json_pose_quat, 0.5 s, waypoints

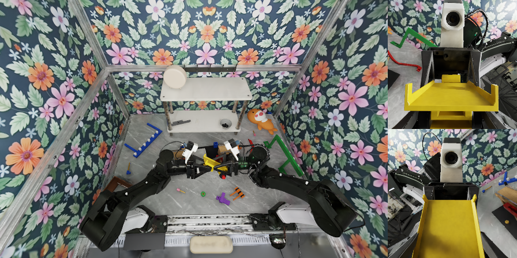R 197 -21 254, -4 100 1, 80 4 -60, 68. L 192 20 250, 2 -100 -3, -79 -3 61, 65. Camera -125 84 908, 63 -1 -78, -2 -100 0
{"right": {"position": [0.197, -0.021, 0.254], "rotation": [0.643, -0.622, -0.327, -0.306], "gripper": 0.068}, "left": {"position": [0.192, 0.020, 0.250], "rotation": [0.623, 0.646, -0.308, 0.315], "gripper": 0.065}}

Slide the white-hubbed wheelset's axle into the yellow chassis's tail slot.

{"right": {"position": [0.196, -0.021, 0.254], "rotation": [0.643, -0.621, -0.328, -0.307], "gripper": 0.051}, "left": {"position": [0.178, 0.040, 0.249], "rotation": [0.636, 0.635, -0.332, 0.286], "gripper": 0.080}}
